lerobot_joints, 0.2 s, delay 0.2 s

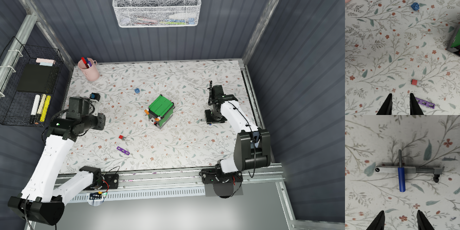R joints 6 83 56 -56 2 3, 265 -284 79, 13 -1 -99, 4 -100 1, 42. L joints -12 57 59 -59 -1 0, 245 250 207, 55 -12 -83, -22 -98 0, 22. Camera -146 -48 965, 46 -3 -89, -5 -100 0
{"right_j1.pos": 6.1, "right_j2.pos": 83.0, "right_j3.pos": 56.4, "right_j4.pos": -55.7, "right_j5.pos": 1.6, "right_j6.pos": 3.1, "right_grip.pos": 45, "left_j1.pos": -12.4, "left_j2.pos": 56.6, "left_j3.pos": 59.4, "left_j4.pos": -58.8, "left_j5.pos": -0.6, "left_j6.pos": -0.1, "left_grip.pos": 24}

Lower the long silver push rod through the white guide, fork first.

{"right_j1.pos": 5.3, "right_j2.pos": 85.7, "right_j3.pos": 53.9, "right_j4.pos": -51.9, "right_j5.pos": 0.6, "right_j6.pos": -0.8, "right_grip.pos": 46, "left_j1.pos": -12.4, "left_j2.pos": 56.6, "left_j3.pos": 59.4, "left_j4.pos": -58.8, "left_j5.pos": -0.6, "left_j6.pos": -0.1, "left_grip.pos": 25}
